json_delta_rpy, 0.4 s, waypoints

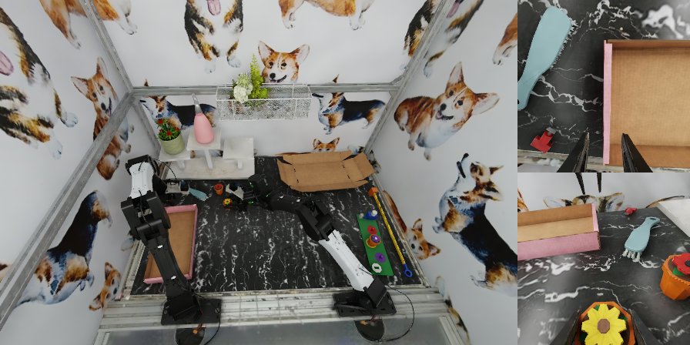R 428 204 38, 0 95 -32, 100 -3 -8, 42. L 415 440 93, 3 -23 -97, -100 -7 -1, 30. Camera -121 78 895, 65 -3 -76, -4 -100 0

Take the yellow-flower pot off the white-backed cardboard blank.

{"right": {"position": {"x": 0.9, "y": 9.0, "z": -3.7}, "rotation": {"roll": 3.1, "pitch": -3.1, "yaw": 0.9}, "grip": 0.00}, "left": {"position": {"x": 0.2, "y": 0.3, "z": 0.3}, "rotation": {"roll": 0.0, "pitch": -0.1, "yaw": -0.1}, "grip": 0.33}}
